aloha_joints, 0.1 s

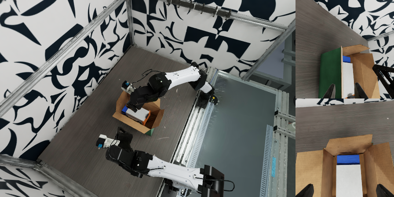R joints 54 132 144 -76 32 50, 378 64 237, 65 0 -76, -5 -100 -4, 85. L joints 9 68 50 -17 44 -31, 350 243 233, 69 -59 -42, -7 -63 77, 29. Camera 127 384 944, 22 -45 -87, -90 -44 0
[0.151, 1.194, 0.880, -0.300, 0.764, -0.549, 0.31, 0.948, 2.296, 2.509, -1.320, 0.564, 0.879, 0.91]

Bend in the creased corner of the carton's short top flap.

[0.151, 1.194, 0.880, -0.300, 0.764, -0.549, 0.32, 0.962, 2.279, 2.478, -1.347, 0.578, 0.869, 0.91]
